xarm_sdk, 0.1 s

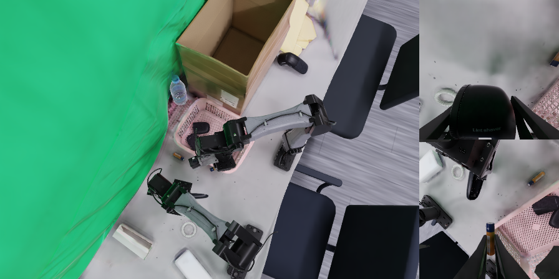R 231 3 168, 4 31 -95, 69 -69 -20, 14. L 311 157 71, 5 -8 -100, 23 -97 9, 76. Camera 171 189 1200, 12 -25 -96, -90 -44 0
right.set_servo_cartesian([231.3, 3.2, 167.8, -167.9, -14.0, 41.9])
right.set_gripper_position(125)
left.set_servo_cartesian([310.6, 157.1, 71.0, 175.0, -1.7, 13.4])
left.set_gripper_position(702)

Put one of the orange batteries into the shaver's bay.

right.set_servo_cartesian([231.2, 3.4, 167.8, -167.9, -14.0, 41.9])
right.set_gripper_position(0)
left.set_servo_cartesian([316.6, 153.9, 83.4, 161.2, -6.6, 17.4])
left.set_gripper_position(323)
